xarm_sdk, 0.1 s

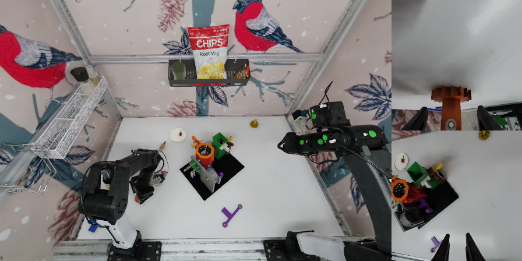R 290 -260 304, 50 21 -84, 0 -97 -24, 21. L 209 331 29, -32 39 -86, -78 -63 1, 59. Camera -51 62 798, 65 0 -76, -1 -100 -1
right.set_servo_cartesian([290.2, -260.3, 304.2, -164.0, -28.9, -8.2])
right.set_gripper_position(198)
left.set_servo_cartesian([209.4, 330.6, 29.4, 179.4, 30.2, -51.4])
left.set_gripper_position(566)

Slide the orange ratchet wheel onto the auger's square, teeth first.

right.set_servo_cartesian([290.1, -260.3, 304.5, -164.0, -29.0, -8.2])
right.set_gripper_position(192)
left.set_servo_cartesian([210.2, 332.2, 28.2, 180.2, 30.3, -52.0])
left.set_gripper_position(571)
